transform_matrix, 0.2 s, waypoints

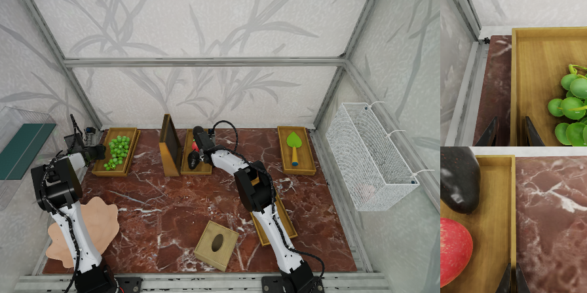R 563 -26 22, 68 -3 -73, -3 -100 2, 5. L 580 505 38, 79 1 -62, 2 -100 0, 29. Camera -122 -61 886, 64 0 -77, -1 -100 0
right matrix: 0.730 -0.028 0.683 0.563 -0.009 -0.999 -0.030 -0.026 0.683 0.016 -0.730 0.022; gripper: 0.005
left matrix: 0.615 0.016 0.788 0.580 0.009 -1.000 0.013 0.505 0.788 -0.001 -0.615 0.038; gripper: 0.029

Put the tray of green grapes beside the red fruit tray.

right matrix: 0.724 0.001 0.689 0.563 0.004 -1.000 -0.002 -0.018 0.689 0.004 -0.724 0.022; gripper: 0.000
left gripper: 0.028
